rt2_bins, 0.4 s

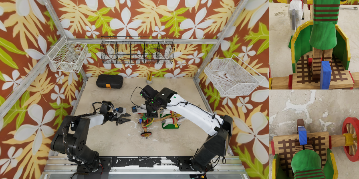R 254 -14 176, 12 23 -97, 99 8 14, 36. L 265 100 88, 5 -95 -31, -100 -5 0, 32. Camera -50 65 799, 63 0 -78, 0 -100 0

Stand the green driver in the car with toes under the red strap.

0 130 122 128 128 128 128 255 128 128 128 128 128 128 168
